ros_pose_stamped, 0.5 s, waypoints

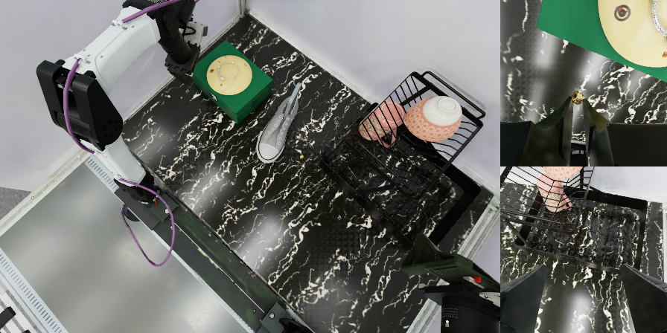R 335 -285 346, 92 19 -34, 20 -98 -2, 84. L 340 427 135, 19 7 -98, 35 -94 0, 11. Camera 149 -5 763, 18 16 -97, 67 -74 0
right_pose: {position: {x: 0.3353, y: -0.2845, z: 0.3461}, orientation: {x: -0.814, y: -0.077, z: -0.572, w: 0.065}}
right_gripper: {position: 0.0836}
left_pose: {position: {x: 0.3400, y: 0.4269, z: 0.1349}, orientation: {x: -0.979, y: -0.176, z: -0.101, w: 0.018}}
left_gripper: {position: 0.0109}

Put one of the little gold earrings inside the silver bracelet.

right_pose: {position: {x: 0.3352, y: -0.2844, z: 0.3462}, orientation: {x: -0.814, y: -0.078, z: -0.572, w: 0.065}}
left_pose: {position: {x: 0.4437, y: 0.3764, z: 0.1568}, orientation: {x: -0.992, y: -0.015, z: -0.123, w: 0.006}}
left_gripper: {position: 0.0000}
